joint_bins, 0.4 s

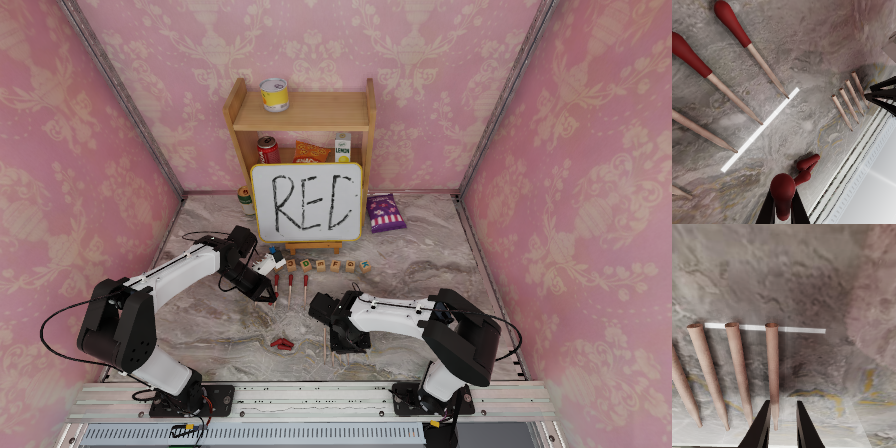R joints 59 91 50 -50 0 56, 123 -99 22, -2 -3 -100, 5 -100 3, 19. L joints -20 93 62 -56 33 16, 238 122 95, -14 -53 -84, -57 -65 50, 11. Camera -122 -64 874, 63 0 -78, -1 -100 -1

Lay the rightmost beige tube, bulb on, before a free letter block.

128 128 127 128 127 127 53 130 130 131 128 131 125 21
